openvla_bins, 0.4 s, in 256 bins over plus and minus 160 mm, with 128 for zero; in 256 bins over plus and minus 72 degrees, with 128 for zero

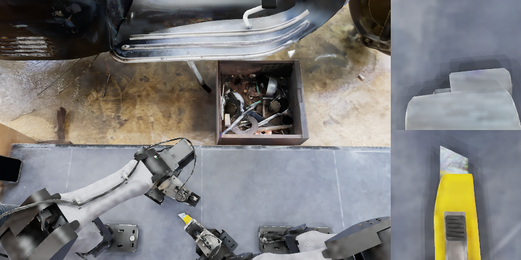R 22 295 815, -42 -19 89, 69 -70 18, 28. L -92 154 849, -1 30 95, -52 82 -26, 66. Camera 881, -1 -30 -96

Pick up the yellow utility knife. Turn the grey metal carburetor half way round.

124 116 102 128 126 121 0 125 125 120 128 110 72 71
